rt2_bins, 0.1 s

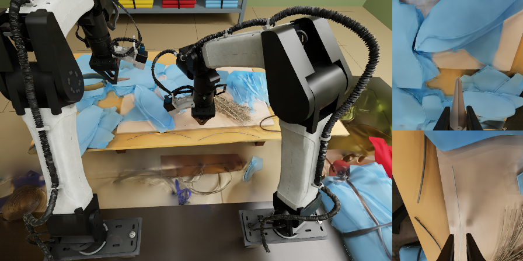R 319 -51 33, -2 0 -100, 100 -4 -2, 14. L 421 216 126, -2 0 -100, -100 -4 2, 18. Camera -82 12 548, 57 -7 -82, -7 -100 3

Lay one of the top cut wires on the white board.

0 133 125 136 128 128 116 214 128 128 128 128 128 128 255
